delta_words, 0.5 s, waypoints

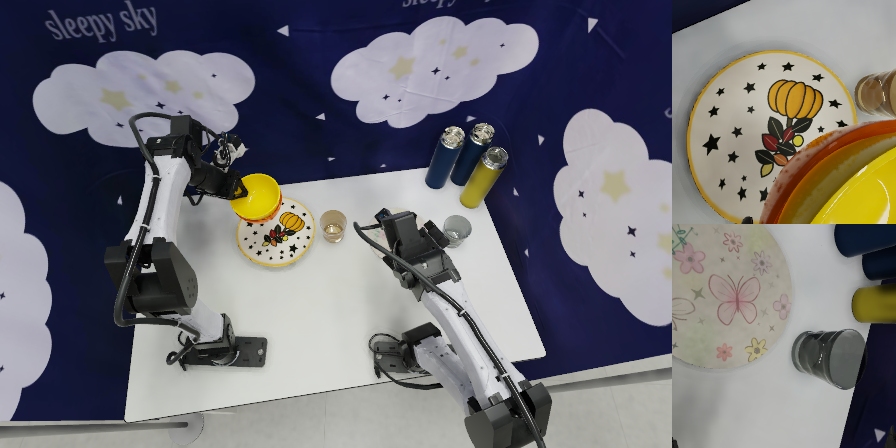R 188 768 358, 29 74 61, 70 -60 40, 91. L -233 738 484, 40 88 24, 88 -31 -36, 15. Camera 937, 0 88 47, 100 0 0

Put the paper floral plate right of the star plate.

R right 37 up 52 away 11 tipnear 4 cw 9 tipleft 20 open 1 L right 10 down 5 away 10 tipnear 1 tipleft 1 close 4
